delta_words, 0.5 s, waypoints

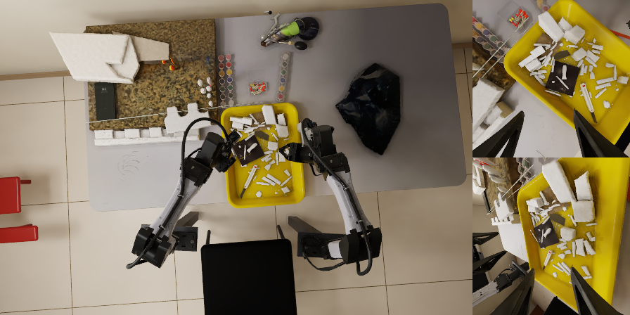R 183 1204 99, -59 79 19, 80 60 -3, 50. L -38 1202 100, 39 87 31, 70 -6 -72, 70. Camera 1347, 0 100 6, 100 0 0

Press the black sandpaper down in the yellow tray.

R up 38 away 7 tipaway 5 ccw 1 tipleft 3 open 1 L right 2 up 10 near 3 tipaway 1 cw 2 tipright 2 close 1
